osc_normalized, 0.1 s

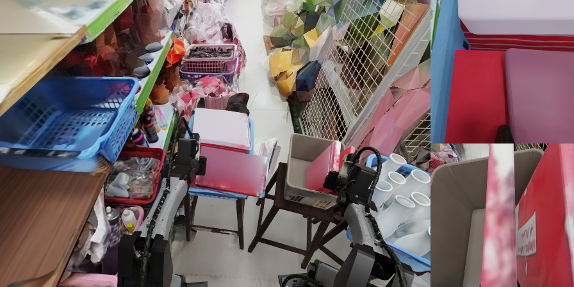R 336 -385 874, 79 -21 -58, -37 -91 -18, 16. L 421 138 914, 69 -15 -70, -22 -97 -1, 0. Camera -78 78 1603, 65 -2 -76, -7 -100 -3

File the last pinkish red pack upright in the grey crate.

[0.005, -0.003, 0.007, -0.005, -0.008, 0.000, 0.36, -0.002, 0.002, -0.001, 0.000, 0.000, 0.000, 1.00]
